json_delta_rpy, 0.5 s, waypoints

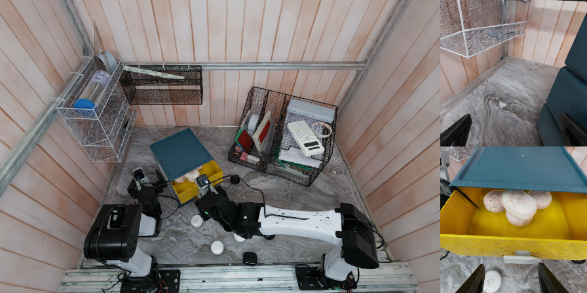R 237 120 192, 72 48 -51, 56 -83 1, 58. L 363 370 110, 91 38 -15, 40 -92 7, 97. Camera -111 66 888, 63 -1 -78, -2 -100 0

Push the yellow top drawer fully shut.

{"right": {"position": {"x": 48.9, "y": 27.6, "z": 9.8}, "rotation": {"roll": 1.9, "pitch": -1.7, "yaw": -0.2}}, "left": {"position": {"x": 0.0, "y": 0.1, "z": 0.0}, "rotation": {"roll": 0.1, "pitch": 0.0, "yaw": 0.0}}}
